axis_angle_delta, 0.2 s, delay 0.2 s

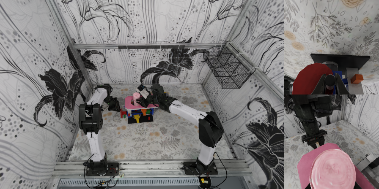R 384 88 235, 39 82 -42, 89 -46 -7, 40. L 385 241 97, -3 -40 -91, 100 6 -6, 14. Camera -129 58 895, 64 0 -77, -1 -100 -1

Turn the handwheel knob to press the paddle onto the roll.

right gripper: 0.0
left position: -2.3 -0.4 2.2; rotation: 0.00 1.00 0.00 1.5; gripper: 0.0
